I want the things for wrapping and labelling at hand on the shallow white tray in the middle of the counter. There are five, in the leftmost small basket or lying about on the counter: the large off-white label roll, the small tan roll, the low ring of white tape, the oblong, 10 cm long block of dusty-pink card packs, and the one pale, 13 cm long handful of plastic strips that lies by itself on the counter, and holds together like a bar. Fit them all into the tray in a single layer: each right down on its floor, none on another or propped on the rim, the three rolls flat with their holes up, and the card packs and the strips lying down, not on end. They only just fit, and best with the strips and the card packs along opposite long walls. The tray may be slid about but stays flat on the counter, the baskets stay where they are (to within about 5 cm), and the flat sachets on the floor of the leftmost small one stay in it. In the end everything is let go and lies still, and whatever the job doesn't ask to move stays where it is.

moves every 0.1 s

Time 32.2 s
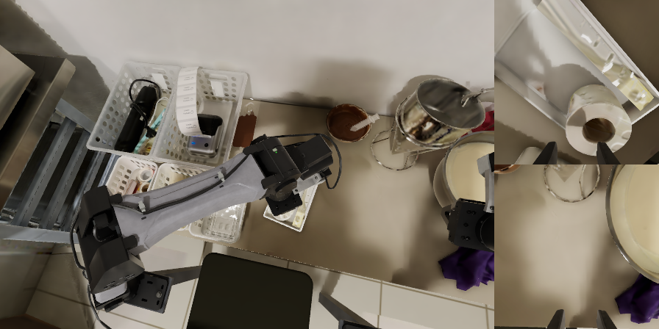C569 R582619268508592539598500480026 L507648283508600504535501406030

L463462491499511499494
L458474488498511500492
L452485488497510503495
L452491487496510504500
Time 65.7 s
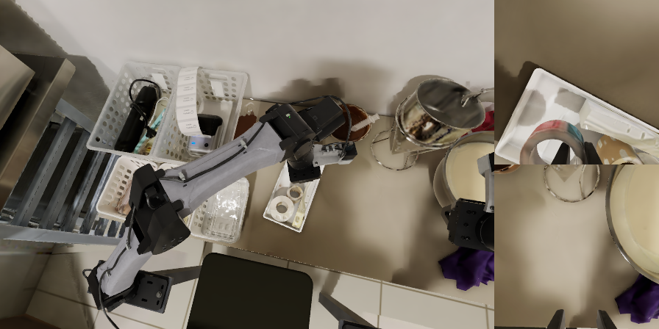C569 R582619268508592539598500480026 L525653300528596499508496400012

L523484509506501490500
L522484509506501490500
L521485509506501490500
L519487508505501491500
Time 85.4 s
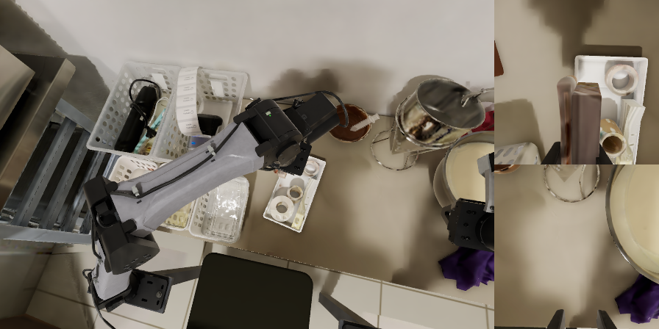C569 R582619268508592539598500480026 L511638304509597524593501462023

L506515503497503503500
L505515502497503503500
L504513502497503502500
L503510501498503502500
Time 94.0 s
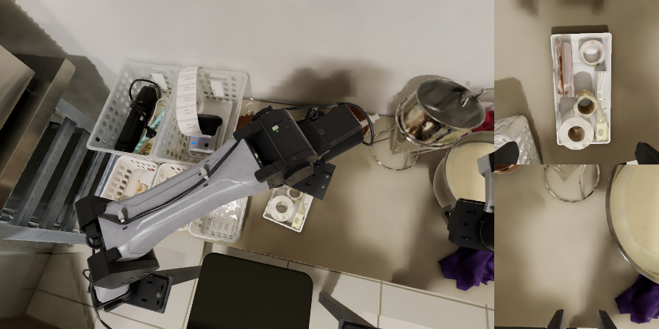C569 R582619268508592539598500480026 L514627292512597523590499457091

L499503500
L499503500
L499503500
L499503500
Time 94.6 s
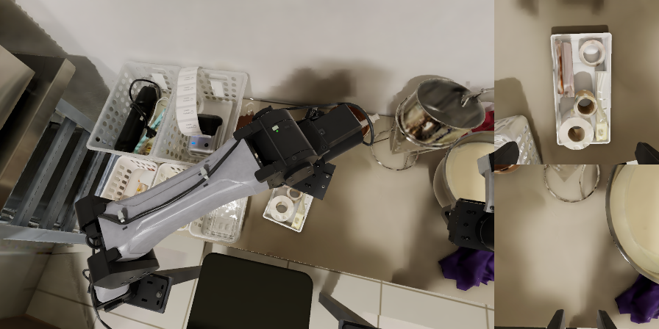C569 R582619268508592539598500480026 L514627292512597523590499457091

done
